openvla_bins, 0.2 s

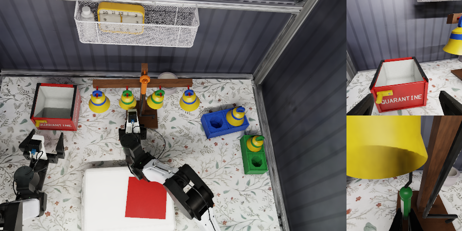R -159 4 1204, -10 -81 58, 99 -2 14, 10. L -436 68 1075, 7 -90 44, 98 15 14, 92. Camera 1205, 12 -42 -90

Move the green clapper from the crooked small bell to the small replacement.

128 127 127 128 128 128 0 128 128 128 128 128 128 255
